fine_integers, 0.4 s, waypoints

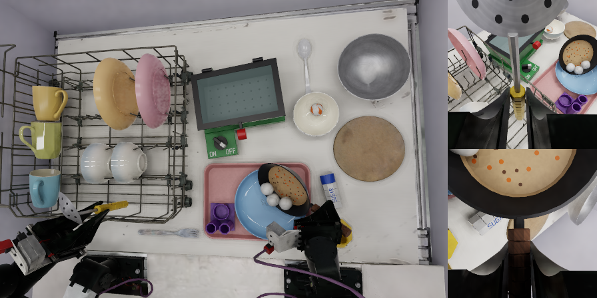R 203 -309 117, 69 8 -72, 72 0 69, 19. L 215 157 331, 70 -70 -13, -71 -71 -1, 16. Camera 288 -206 876, 8 19 -98, 0 -98 -19
20265,-30866,11678,17720,18239,7877,1910,21462,15744,33139,18883,-7871,16616,1598

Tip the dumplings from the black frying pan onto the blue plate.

21065,-30870,13278,16911,17204,8104,0,21441,15744,33128,18883,-7861,16622,0
